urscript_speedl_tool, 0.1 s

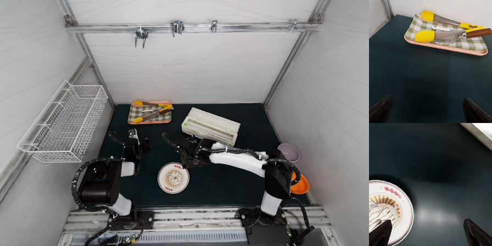R 54 759 358, -4 93 36, 98 -3 19, 92. L -264 796 496, -12 46 88, 98 -6 17, 92. Camera 880, 0 78 62, 100 0 0

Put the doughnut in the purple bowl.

speedl(in_tool([-0.050, -0.229, 0.003, 0.17, -0.38, -0.14]), a=5) # right
rq_move(0) # right
speedl(in_tool([0.000, 0.000, 0.000, 0.00, 0.00, 0.00]), a=5) # left
rq_move(0) # left
